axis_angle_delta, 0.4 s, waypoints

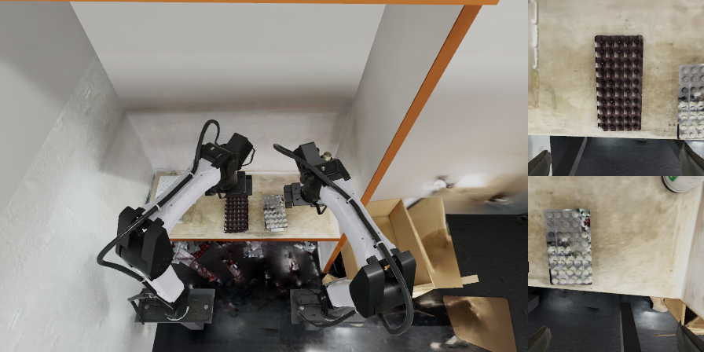R 267 -151 560, 29 2 -96, 9 -100 0, 91. L 309 78 544, 26 1 -97, 4 -100 0, 91. Camera -159 -25 1310, 57 0 -82, 1 -100 1

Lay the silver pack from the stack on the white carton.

right position: 0.0 0.0 0.0; gripper: 9.2
left position: -0.3 0.6 0.9; rotation: 0.45 -0.82 0.36 1.7; gripper: 9.2
